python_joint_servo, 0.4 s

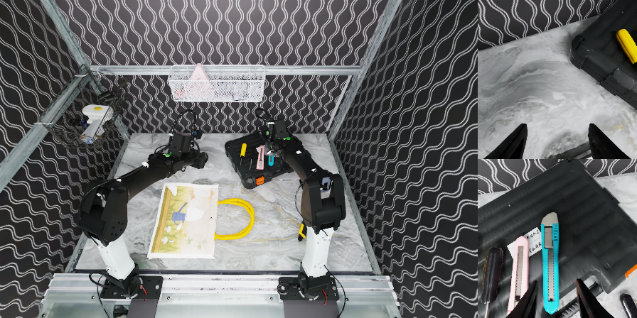R joints 12 113 95 -33 12 16, 521 -225 150, 63 -6 -77, -13 -99 -3, 37. L joints -22 106 79 -14 0 0, 480 107 152, 69 -28 -67, -38 -92 0, 59. Camera -120 -68 882, 62 1 -78, 1 -100 0
right.servo_j([0.215, 1.977, 1.658, -0.577, 0.206, 0.288])
right.gripper.move(0.037)
left.servo_j([-0.380, 1.858, 1.373, -0.249, 0.007, -0.003])
left.gripper.move(0.059)

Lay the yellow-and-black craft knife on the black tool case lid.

right.servo_j([0.159, 1.580, 1.096, -0.485, 0.170, 0.325])
right.gripper.move(0.051)
left.gripper.move(0.060)
